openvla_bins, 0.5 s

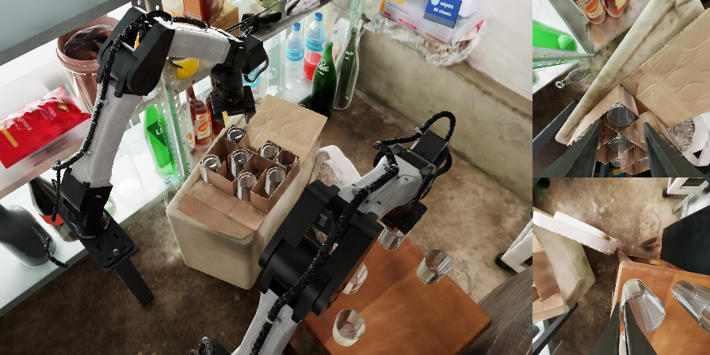R 247 81 871, 15 37 92, 72 59 -36, 6. L -82 -147 1131, 1 54 84, 97 -20 11, 56. Camera 960, 0 -56 -83

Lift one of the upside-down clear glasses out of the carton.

128 135 138 127 128 128 0 128 128 128 128 126 127 155
